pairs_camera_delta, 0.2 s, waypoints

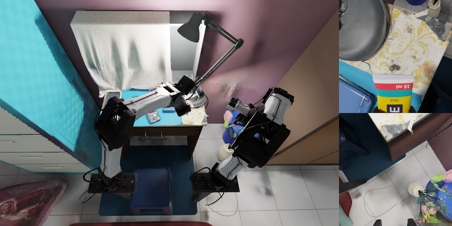R 316 36 831, -38 27 89, 52 -73 44, 25. L 76 -24 894, 30 20 93, 38 87 -31, 26. Camera 856, 1 -52 -85

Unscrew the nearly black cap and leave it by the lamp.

R: position x=-10 y=+0 z=-3 rotation rx=+0.8 ry=-3.8 rz=+0.0 grip=+1 | L: position x=+5 y=+21 z=+20 rotation rx=-5.5 ry=-5.8 rz=+7.4 grip=-26
